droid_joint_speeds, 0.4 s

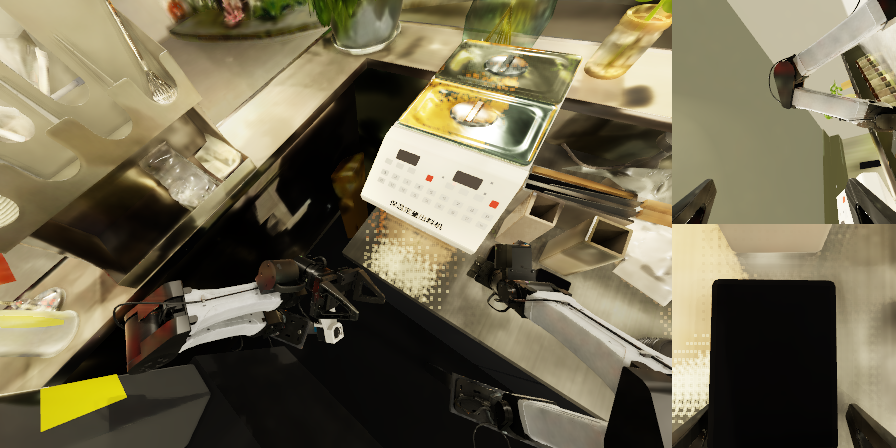R joints 11 93 40 -13 15 26, 328 -288 16, 44 -17 -88, -32 -95 2, 93. L joints -41 69 17 85 56 95, 106 33 312, -20 -93 31, 50 -36 -78, 94. Camera 62 4 734, 39 28 -88, 31 -94 -16

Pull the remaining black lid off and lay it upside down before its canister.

[0.06, -0.28, 0.04, -0.39, 0.05, 0.07, 0.00, 0.00, 0.00, 0.00, 0.00, 0.00, 0.00, 0.00]
